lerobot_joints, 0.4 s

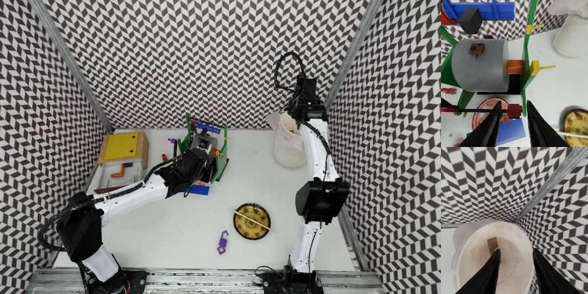R joints -2 116 128 -44 23 -16, 556 -392 337, 75 -43 -50, -22 -88 43, 50. L joints -45 98 74 -16 -19 -15, 382 3 178, 73 -28 -63, -36 -93 -1, 40. Camera -103 -68 887, 63 2 -78, 1 -100 -1
{"right_j1.pos": -2.4, "right_j2.pos": 116.3, "right_j3.pos": 128.1, "right_j4.pos": -43.6, "right_j5.pos": 23.4, "right_j6.pos": -15.5, "right_grip.pos": 53, "left_j1.pos": -45.2, "left_j2.pos": 98.2, "left_j3.pos": 73.8, "left_j4.pos": -16.2, "left_j5.pos": -18.7, "left_j6.pos": -14.7, "left_grip.pos": 42}

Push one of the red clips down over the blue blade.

{"right_j1.pos": -2.4, "right_j2.pos": 116.3, "right_j3.pos": 128.1, "right_j4.pos": -43.6, "right_j5.pos": 23.4, "right_j6.pos": -15.5, "right_grip.pos": 54, "left_j1.pos": -45.2, "left_j2.pos": 98.0, "left_j3.pos": 73.8, "left_j4.pos": -16.2, "left_j5.pos": -18.7, "left_j6.pos": -14.7, "left_grip.pos": 36}
